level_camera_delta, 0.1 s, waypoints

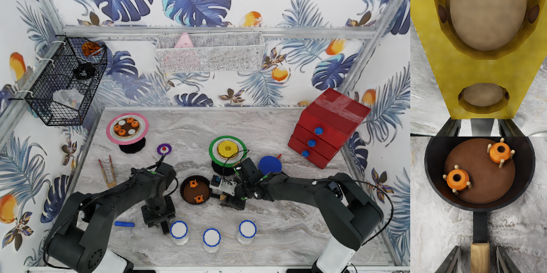R 78 858 388, -55 83 15, 26 0 97, 44. L -142 851 295, 8 99 -15, 92 -1 38, 44. Camera 874, 0 78 62, 100 -1 0

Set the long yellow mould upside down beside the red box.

R500499500501499501501 L501502497499502500501
